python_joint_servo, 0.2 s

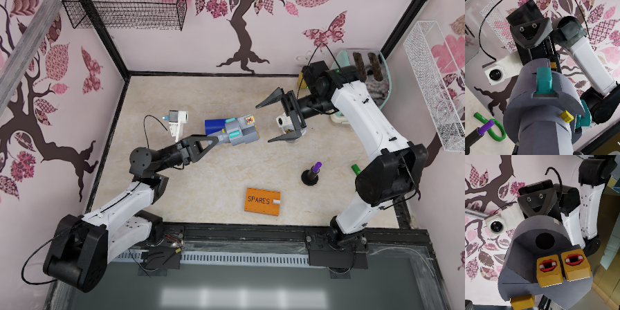R joints 19 99 98 -85 -77 71, 252 -51 331, -28 93 -22, -86 -35 -37, 94. L joints -18 58 17 65 52 -72, 210 91 302, 28 -93 23, -63 0 77, 34. Camera -130 20 875, 46 3 -89, 3 -100 -2
right.servo_j([0.339, 1.730, 1.707, -1.484, -1.348, 1.242])
right.gripper.move(0.094)
left.servo_j([-0.320, 1.019, 0.298, 1.131, 0.911, -1.260])
left.gripper.move(0.034)

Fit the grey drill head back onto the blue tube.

right.servo_j([0.354, 1.693, 1.657, -1.369, -1.352, 1.345])
left.gripper.move(0.000)
